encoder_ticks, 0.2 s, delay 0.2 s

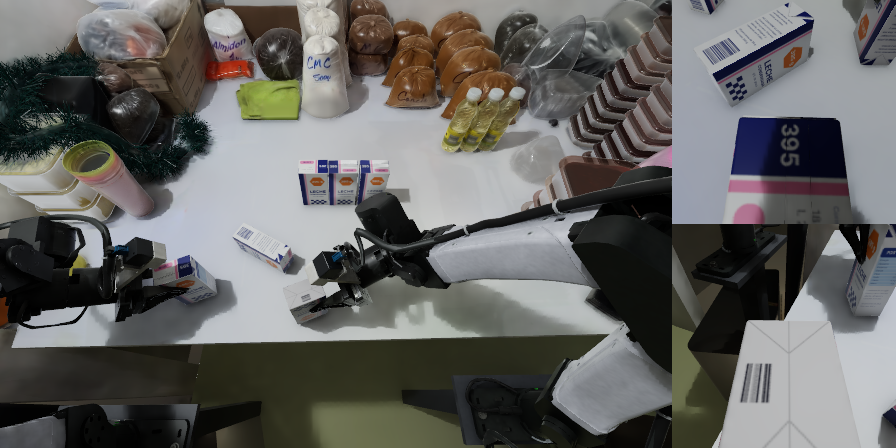R joints 42 108 45 14 -59 -45, 196 23 73, -29 88 -38, 95 31 0, 35. L joints 21 87 38 -42 53 90, 242 262 75, 24 -75 -61, -95 -31 1, 35. Camera 55 -7 563, 50 -4 -86, -7 -100 0
2531,3278,2560,2204,1375,1536,35,2286,3034,2478,1573,2649,3070,35

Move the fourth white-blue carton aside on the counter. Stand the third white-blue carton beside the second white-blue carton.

2536,3209,2582,2098,1405,1516,25,2283,2993,2524,1487,2648,3063,26
